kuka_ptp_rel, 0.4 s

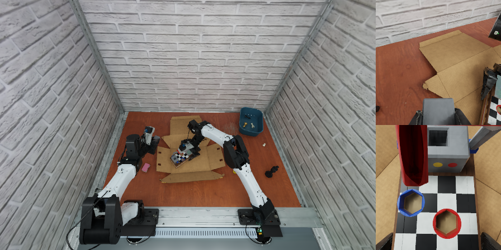R joints 35 146 124 -67 -39 -94, 344 69 30, -35 53 -77, 79 61 6, 88. L joints 1 66 33 6 21 11, 357 240 180, 83 -36 -42, -40 -92 0, 30. Camera -124 64 901, 63 -1 -78, 0 -100 1

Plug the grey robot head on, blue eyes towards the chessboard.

R: PTP_REL {A1 0.02, A2 -0.06, A3 -0.16, A4 0.11, A5 0.03, A6 0.04}
R: GRIP(88.5)
L: GRIP(24.2)
